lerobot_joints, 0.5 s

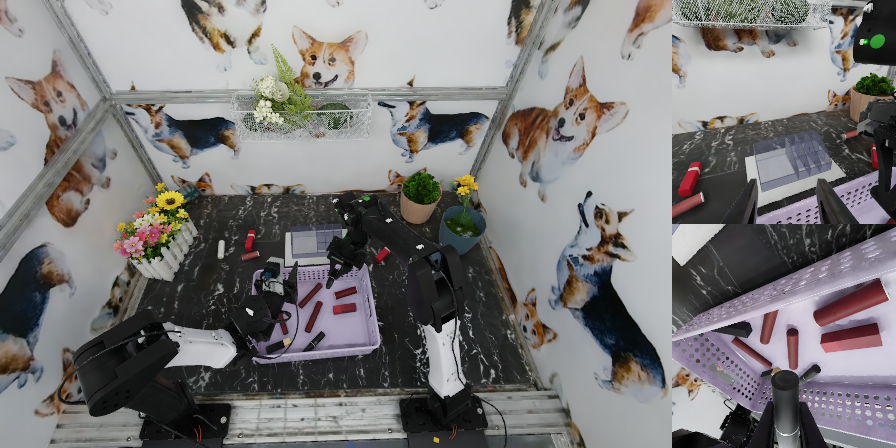R joints 25 118 105 -75 -30 50, 324 -53 131, -21 44 -87, -42 -85 -33, 17. L joints -50 89 23 67 -33 1, 318 69 191, 96 -28 1, -28 -96 -1, 41. Camera -129 -44 889, 64 -2 -77, -3 -100 0
{"right_j1.pos": 24.9, "right_j2.pos": 118.1, "right_j3.pos": 104.9, "right_j4.pos": -75.2, "right_j5.pos": -29.6, "right_j6.pos": 49.7, "right_grip.pos": 18, "left_j1.pos": -50.4, "left_j2.pos": 88.9, "left_j3.pos": 23.1, "left_j4.pos": 66.6, "left_j5.pos": -33.5, "left_j6.pos": 0.6, "left_grip.pos": 45}

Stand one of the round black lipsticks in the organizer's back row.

{"right_j1.pos": 18.9, "right_j2.pos": 127.4, "right_j3.pos": 119.2, "right_j4.pos": -79.6, "right_j5.pos": -51.7, "right_j6.pos": 55.9, "right_grip.pos": 2, "left_j1.pos": -54.8, "left_j2.pos": 93.8, "left_j3.pos": 28.9, "left_j4.pos": 69.6, "left_j5.pos": -35.0, "left_j6.pos": 2.4, "left_grip.pos": 44}
